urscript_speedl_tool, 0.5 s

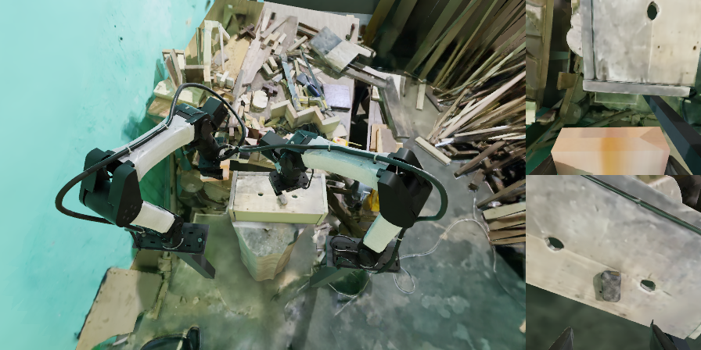R 83 799 358, -4 100 1, 93 3 38, 53. L -117 772 424, 23 97 -1, -7 1 -100, 73. Camera 1020, 2 89 46, 100 -2 0

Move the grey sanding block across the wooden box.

speedl(in_tool([0.000, 0.001, 0.022, -0.02, -0.02, 0.01]), a=5) # right
rq_move(111) # right
speedl(in_tool([-0.024, 0.005, 0.015, -0.01, -0.09, 0.00]), a=5) # left
rq_move(96) # left
